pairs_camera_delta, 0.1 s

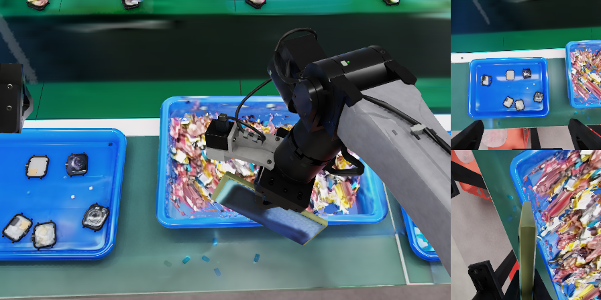R 55 67 587, -33 55 77, 32 -70 63, 11. L -269 -53 465, -2 -1 100, 100 2 2, 92. Camera 715, 3 -48 -88

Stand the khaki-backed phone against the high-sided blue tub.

R: position x=+24 y=+38 z=-12 rotation rx=+0.1 ry=+0.7 rz=-15.1 grip=-11 | L: position x=+1 y=+3 z=+0 rotation rx=-0.8 ry=+0.0 rz=+0.0 grip=+1
